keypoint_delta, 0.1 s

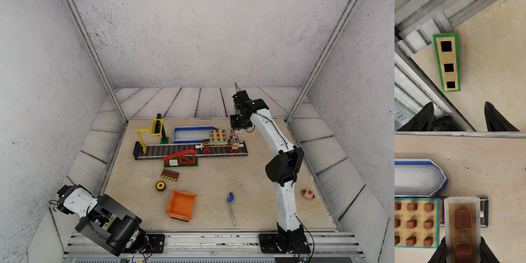R 204 673 622, -3 90 43, 100 0 7, 31. L -413 814 223, 2 100 6, 49 -6 87, 63. Camera 880, -1 75 66, 100 1 0

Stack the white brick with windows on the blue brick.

R500512501536505491474505485 L499505495495505491498495480
